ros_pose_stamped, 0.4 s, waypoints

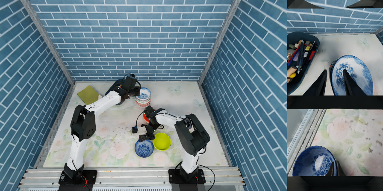R 192 -45 54, -36 57 -74, 92 33 -19, 9. L 518 -15 161, 71 -28 -65, -18 -96 22, 40. Camera -127 -58 883, 64 -1 -77, -1 -100 0
right_pose: {position: {x: 0.1915, y: -0.0446, z: 0.0538}, orientation: {x: -0.566, y: -0.742, z: -0.125, w: 0.336}}
right_gripper: {position: 0.0091}
left_pose: {position: {x: 0.5182, y: -0.0145, z: 0.1610}, orientation: {x: 0.907, y: -0.041, z: 0.396, w: 0.139}}
left_gripper: {position: 0.0400}

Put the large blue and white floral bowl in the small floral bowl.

right_pose: {position: {x: 0.1904, y: -0.0464, z: 0.0506}, orientation: {x: -0.565, y: -0.743, z: -0.122, w: 0.336}}
right_gripper: {position: 0.0000}
left_pose: {position: {x: 0.5167, y: -0.0120, z: 0.1523}, orientation: {x: 0.914, y: -0.042, z: 0.380, w: 0.132}}
left_gripper: {position: 0.0403}
